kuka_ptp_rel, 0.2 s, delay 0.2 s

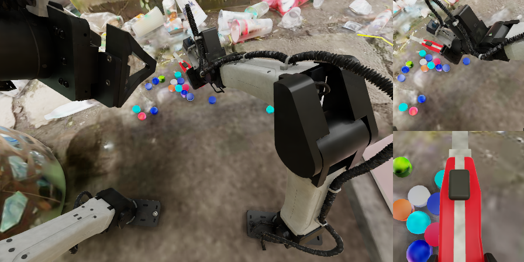R joints 30 122 87 -12 -7 -7, 476 64 81, 53 43 -73, 63 -78 0, 35. L joints -26 67 105 -81 0 0, 222 121 408, 67 -33 -67, -44 -90 0, 94. Camera 57 -2 557, 38 7 -92, 9 -100 -4

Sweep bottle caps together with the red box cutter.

R: PTP_REL {A1 -0.01, A2 0.03, A3 0.00, A4 0.01, A5 -0.03, A6 -0.05}
R: GRIP(0.0)
L: PTP_REL {A1 -0.25, A2 0.00, A3 0.00, A4 0.00, A5 -0.19, A6 -0.17}
